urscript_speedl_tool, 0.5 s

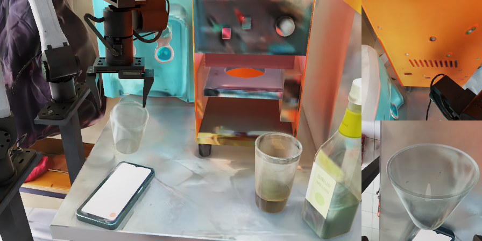R -133 388 744, -4 100 -9, 100 4 7, 91. L -139 81 857, 85 50 -13, -16 1 -99, 92. Camera 499, -1 51 86, 100 2 0

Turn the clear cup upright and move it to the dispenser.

speedl(in_tool([0.018, 0.000, 0.004, 0.00, -0.05, 0.00]), a=5) # right
rq_move(0) # right
speedl(in_tool([0.000, 0.000, 0.000, 0.00, 0.00, 0.00]), a=5) # left
rq_move(0) # left
